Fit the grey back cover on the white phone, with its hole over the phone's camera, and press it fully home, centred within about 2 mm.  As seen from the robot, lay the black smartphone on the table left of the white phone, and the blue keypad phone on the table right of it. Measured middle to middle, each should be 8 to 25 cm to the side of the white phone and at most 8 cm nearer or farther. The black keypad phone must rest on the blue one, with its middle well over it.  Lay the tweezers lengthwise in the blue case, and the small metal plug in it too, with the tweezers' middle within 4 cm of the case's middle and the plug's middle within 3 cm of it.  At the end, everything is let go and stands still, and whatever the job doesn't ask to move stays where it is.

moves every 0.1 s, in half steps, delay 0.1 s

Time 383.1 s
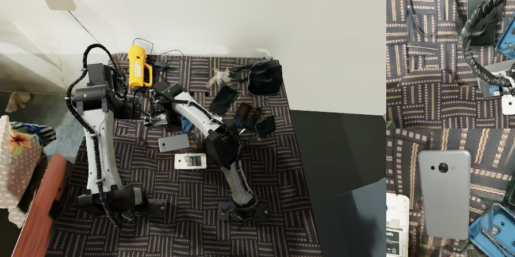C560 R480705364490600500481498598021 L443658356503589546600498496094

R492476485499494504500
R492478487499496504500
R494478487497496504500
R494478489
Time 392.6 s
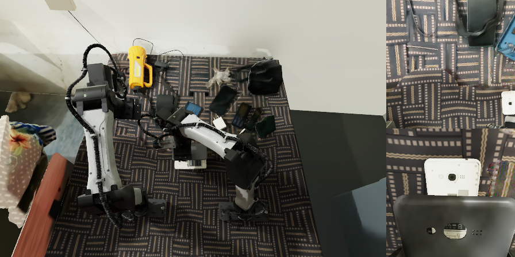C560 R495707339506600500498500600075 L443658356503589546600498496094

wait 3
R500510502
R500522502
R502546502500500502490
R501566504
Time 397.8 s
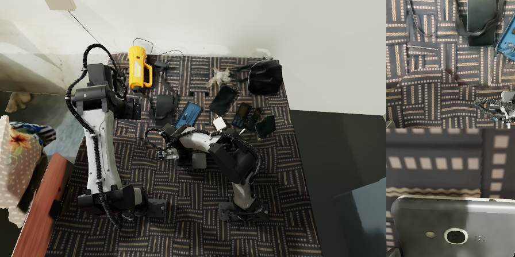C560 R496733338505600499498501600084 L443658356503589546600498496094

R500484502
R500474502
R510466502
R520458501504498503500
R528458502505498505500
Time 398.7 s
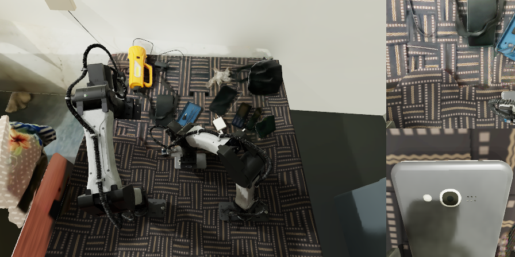C560 R500729339503600501500499600084 L443658356503589546600498496094

R507488497500494500500
R504486499502494500500
R502486498
R502486498
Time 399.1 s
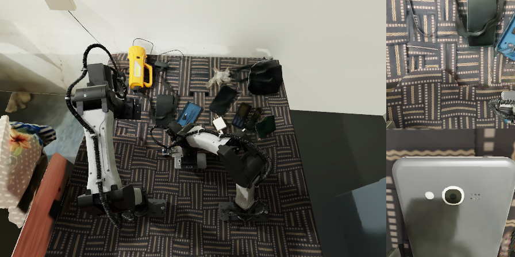C560 R501729339503600501499499600084 L443658356503589546600498496094

R504492499
R505496497
R504500499
hold
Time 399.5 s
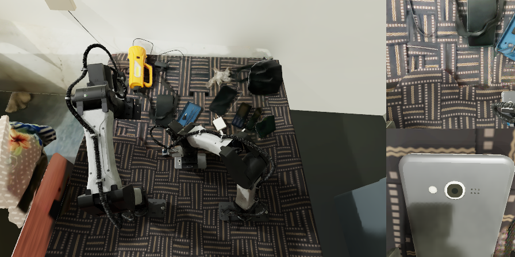C560 R501728338503600501497499600084 L443658356503589546600498496094

hold
hold
R500500502500500500462
R500500500500500500462
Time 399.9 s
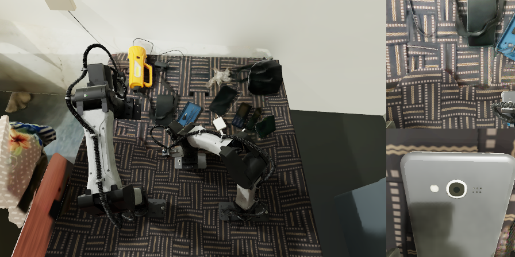C560 R501728338503600501497499600066 L443658356503589546600498496094

R500500500500500500480
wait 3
R500506502
R500514502
R500520502
R500524502
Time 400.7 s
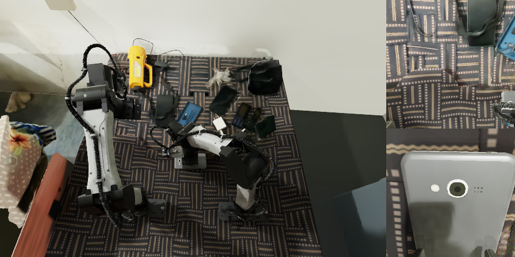C560 R502728337504600500497500600046 L443658356503589546600498496094

R495522505
R493524509
R492528511
R493528509
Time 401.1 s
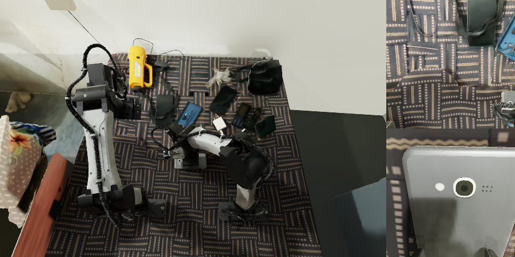C560 R502729337503600500497500600046 L443658356503589546600498496094

R493524509
R493522509
R495520509
R495520507
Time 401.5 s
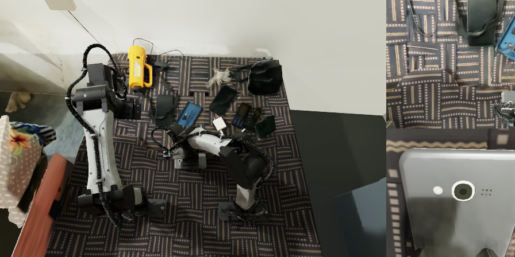C560 R502730337503600501497499600046 L443658356503589546600498496094

R495520507
R497518506
R497514504
R500514502
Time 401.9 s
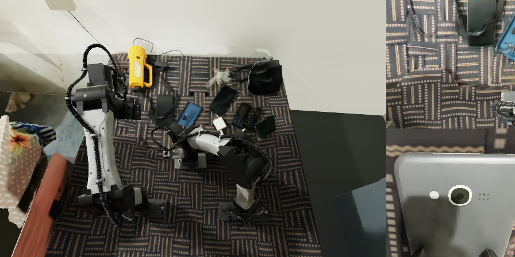C560 R501731338503600501497499600046 L443658356503589546600498496094

R500512502
R500512502
R500512502
R500512502
R500512502
R500512502
R500512502
R500512502
R500498502
R500484500
R500456502
R497430504
R505398517500514502500
R516376527501526506500
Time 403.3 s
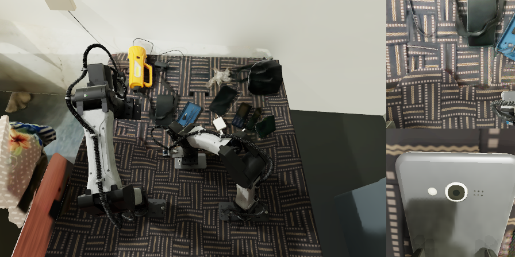C560 R501728339503600501497499600046 L443658356503589546600498496094

R534384542500546510500
R545398548500560512500
R549416548498568514500
R545424549500570516500
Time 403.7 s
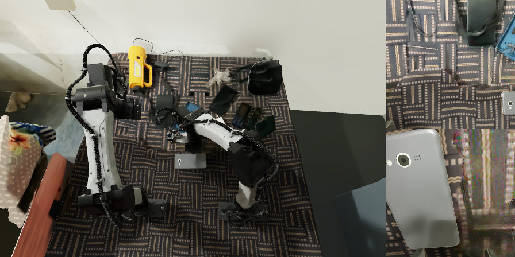C560 R508716350500600502523498597046 L443658356503589546600498496094

R539424551501572518500
R534426554503572521500
R534428556505574521500
R534432558505574519500
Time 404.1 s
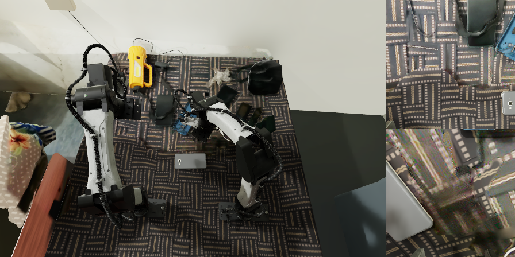C560 R516709361495600506557498582046 L443658356503589546600498496094

R533434560505574517500
R533438562505574517500
R535442562505574517500
R537444560508574515500
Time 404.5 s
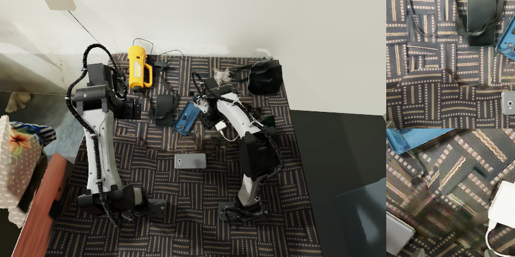C560 R524702373493599514582498556046 L443658356503589546600498496094

R537442562510576514500
R537440564510576512500
R540440567513576510500
R544440568513578508500
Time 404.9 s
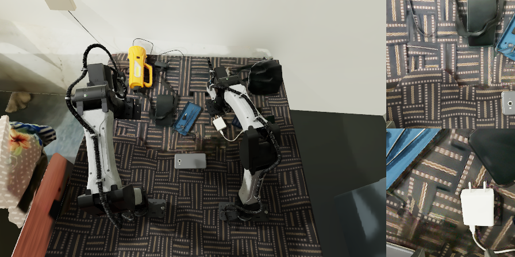C560 R530696385493597522597502524046 L443658356503589546600498496094

R550442567514580504500
R552442567514580502500
R553442563514578500500
R556444557512576498500
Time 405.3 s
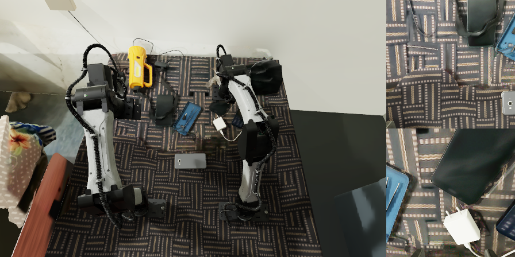C560 R536691396498596528600504492046 L443658356503589546600498496094

R549448546511568496500
R547454536509560495500
R540462518507550495500
R533468507505540495500
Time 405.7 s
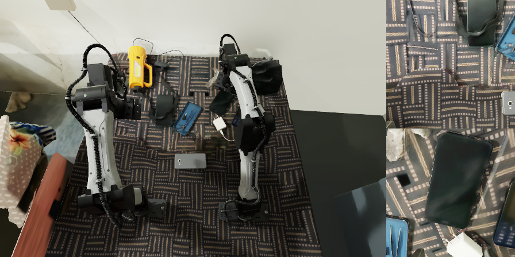C560 R542687407508594533593505464046 L443658356503589546600498496094

R525472496501528494500
R518474491501520496500
R514478486501514496500
R513480484501510496500
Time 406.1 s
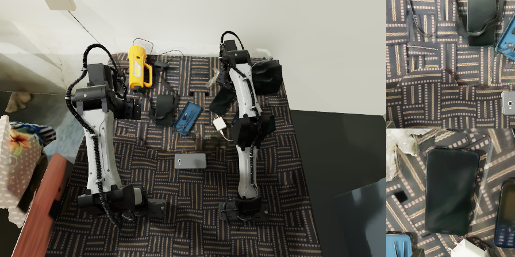C560 R544686408512594532588504453046 L443658356503589546600498496094

R512478488503508496500
R510478489503508496500
R507478491505506497500
R505478495504504499500
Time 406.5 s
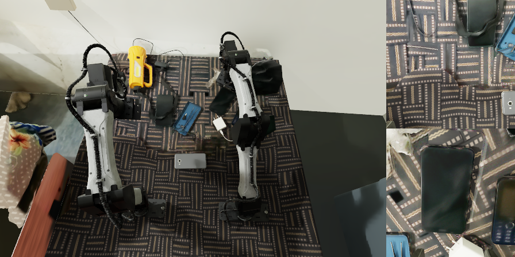C560 R545686407515594530587502450046 L443658356503589546600498496094

R502478498
R500478498
R500484500
R500492500
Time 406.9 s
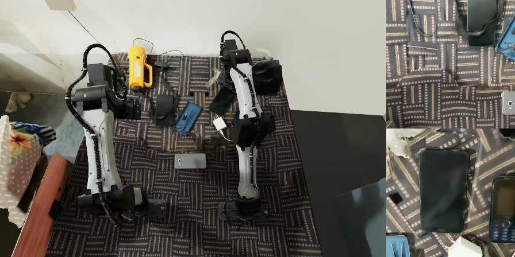C560 R545684407515594532586503450046 L443658356503589546600498496094

R498494500
R498494500
R498494500
R498494498
R498494498
R498494498
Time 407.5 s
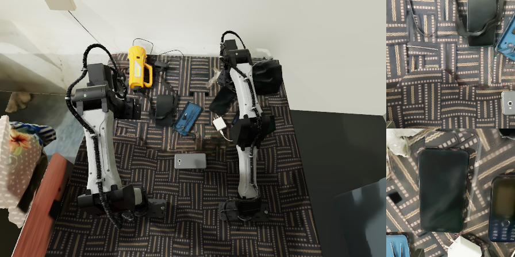C560 R545684407515594532586503450046 L443658356503589546600498496094

hold
hold
R500504500
R500504500
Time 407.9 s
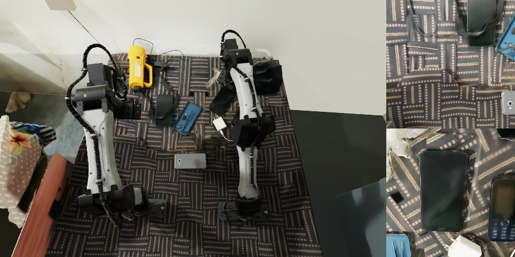C560 R545683407515593532586503450046 L443658356503589546600498496094

R500504500
R500504500
R500504500
R499516506498500500540
R498528510498500502540
R495548519495500503528
R493562531497502508509
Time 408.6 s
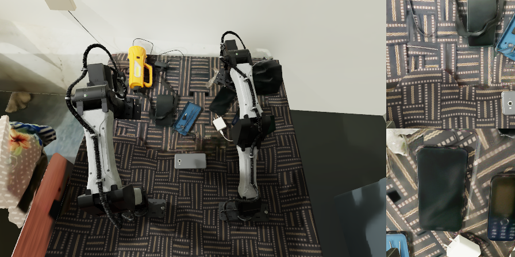C560 R545686406516594529586501449089 L443658356503589546600498496094

R491574547500502512505
R487602557496502514500
R485616558494502515500
R483624558492502515500
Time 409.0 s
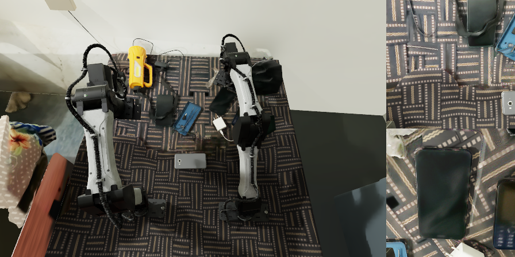C560 R546693411513595529586504449093 L443658356503589546600498496094

R482608548492502513500
R484588540494504513500
R485562532498502510500
R487540528501502508500
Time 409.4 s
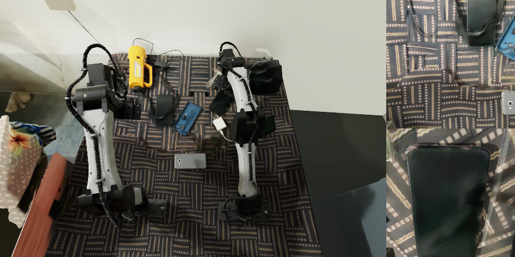C560 R545704414510596524585504448093 L443658356503589546600498496094

R490530525503502509500
R491530521501502508500
R491534519499502506500
R491534517499502506500
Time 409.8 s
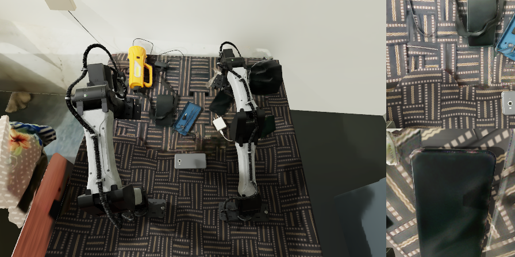C560 R544704415509596526585506448093 L443658356503589546600498496094

R494532515
R495522509
R497510506
R500504502
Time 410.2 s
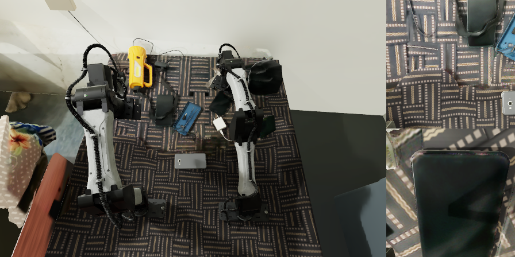C560 R543707417507596525584507447093 L443658356503589546600498496094

hold
hold
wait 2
R499520496494500499500
R497536493490500500500
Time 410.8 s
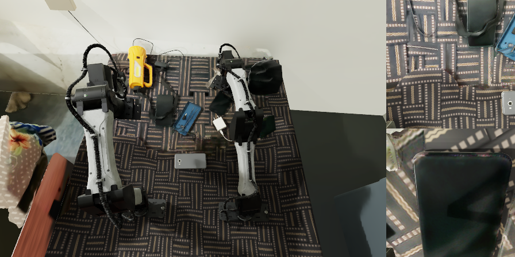C560 R543708417507596526584508447093 L443658356503589546600498496094

R497534493492500501500
R497532493492500501500
R499526494494500501500
R497530491494500501500
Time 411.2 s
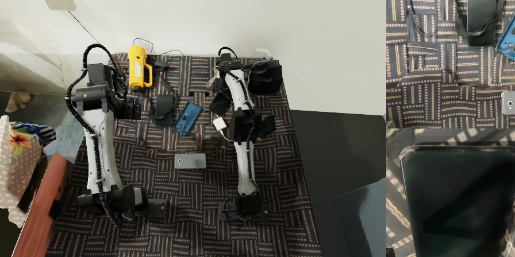C560 R543712417507597522584506447093 L443658356503589546600498496094

R497536491492500501500
R500532490492500501500
R499524496
R501522496
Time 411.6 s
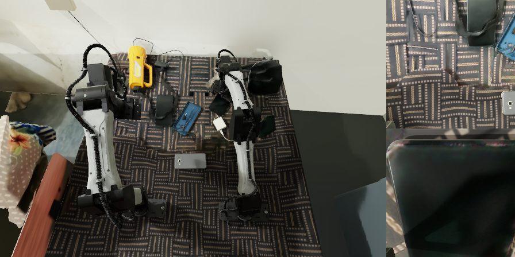C560 R543716417507598520584506446093 L443658356503589546600498496094

R501526496
R503530494
R501526494
R501520492
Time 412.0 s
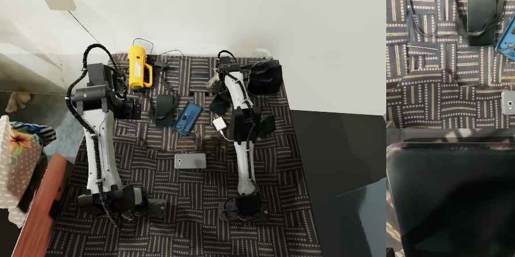C560 R543718417506598521584506446093 L443658356503589546600498496094

R501514492
R499512492
R499510492
R499510492
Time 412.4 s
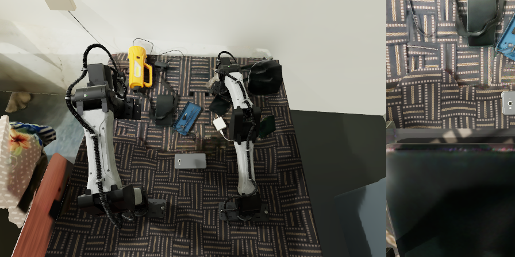C560 R543719417506598520584506446093 L443658356503589546600498496094

R499510492
R499506494
hold
hold
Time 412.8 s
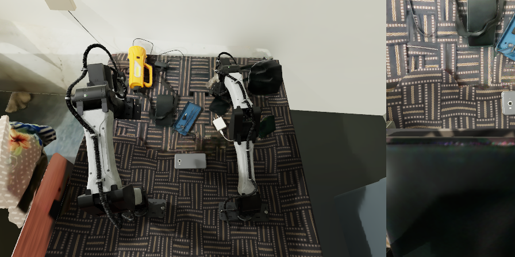C560 R543720417507598519584505446093 L443658356503589546600498496094

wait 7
R500500498498500500482
R500500498498500500482
R500500500500498500489
R500500500500498500489
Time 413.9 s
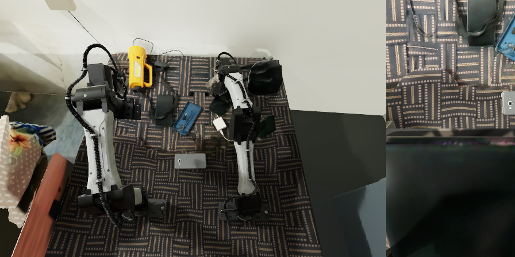C560 R543720417507598519584505446088 L443658356503589546600498496094

R500500502500500500489
hold
hold
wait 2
R498484498 L486500496500494500500
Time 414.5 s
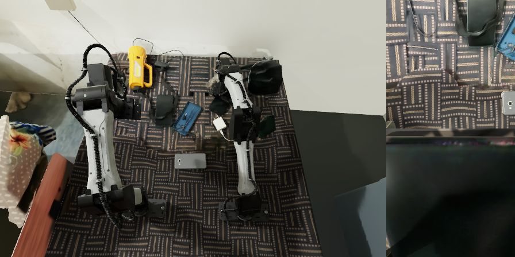C560 R543720417507598519584505446088 L443658356503589546600498496094

R497470493 L473500490500488500500
R494442485502500500490 L450500482500478500500
R493414479506498501490 L431500473500470500500
R496416485508500499490 L449500476500478500500
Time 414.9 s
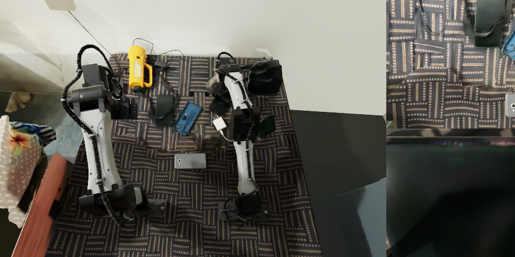C560 R543719415507599516584503446088 L436658355499589547600498506094

R480404473510494502490 L450500472500478500500
R461390462514490502490 L448502470500476500500
R447382447514486502490 L435502466500470500500
R434392441514482504490 L440502466500472500500
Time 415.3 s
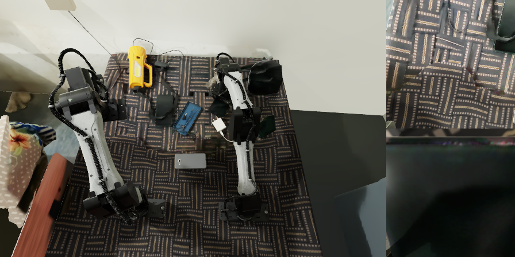C560 R540715409507599512586500449088 L426658351492588546598498522094

R432412443513480506490 L450502472500476500500
R435438439509480505490 L455502475500480500500
R452450460512484504490 L467502481500484500500
R449452464514482504490 L474500486500488500500
